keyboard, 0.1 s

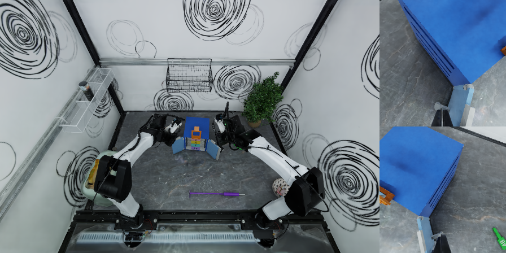R 161 682 504, -26 74 62, 91 -2 41, 0. L -82 738 530, 41 80 45, 75 -1 -67, 0. Camera 888, 0 77 64, 100 -1 0

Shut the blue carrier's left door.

R> f11 w3
